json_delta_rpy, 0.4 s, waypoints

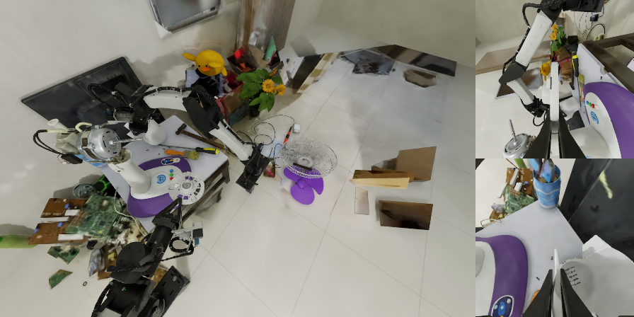R 543 -90 141, 43 46 -78, 77 -64 4, 12. L 112 16 189, 37 -92 -16, 11 21 -97, 9. Camera -120 0 700, 29 -40 -87, -81 -58 0

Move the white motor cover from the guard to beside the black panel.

{"right": {"position": {"x": 11.6, "y": 0.9, "z": -1.7}, "rotation": {"roll": -1.3, "pitch": -3.4, "yaw": -0.8}, "grip": 0.00}, "left": {"grip": 0.00}}
